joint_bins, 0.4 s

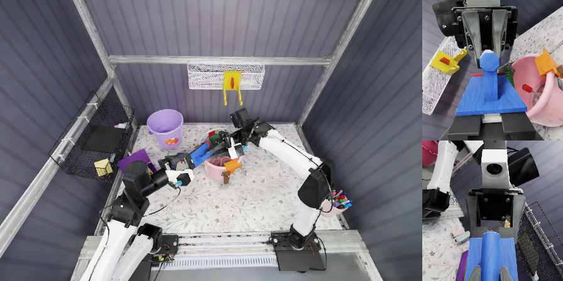R joints 36 105 101 -44 -82 -102, 232 65 358, -50 86 -9, 47 35 81, 16. L joints -18 33 42 -18 32 60, 209 147 340, 64 -76 -13, -50 -29 -81, 56. Camera -141 71 878, 64 -2 -76, -2 -100 1

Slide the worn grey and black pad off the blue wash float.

128 122 118 148 129 144 0 135 122 130 119 135 129 41
